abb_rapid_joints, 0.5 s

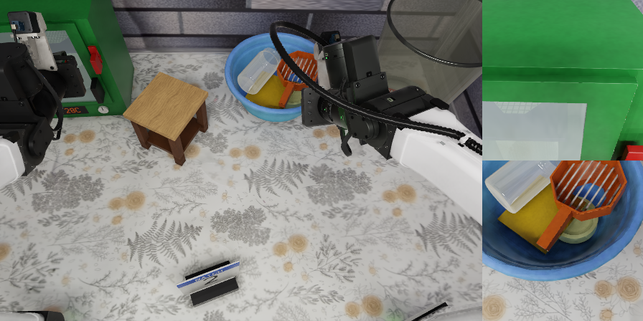R joints 23 90 73 -28 10 10, 416 -154 203, 70 11 -70, 16 -99 0, 0. L joints 0 87 54 18 -4 -2, 481 324 240, 96 9 -27, 10 -100 1, 0. Camera -3 -2 709, 49 -2 -87, 0 -100 2
T_ROB_R: MoveAbsJ [23.2,90.0,72.6,-27.9,9.9,10.3], vmax, fine, tool0;
T_ROB_R: g_MoveTo 0.0;
T_ROB_L: MoveAbsJ [0.3,87.3,54.2,17.8,-4.4,-2.5], vmax, fine, tool0;
T_ROB_L: g_MoveTo 0.0;

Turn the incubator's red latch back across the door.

T_ROB_L: MoveAbsJ [0.3,86.5,52.4,17.2,-4.4,-2.5], vmax, fine, tool0;
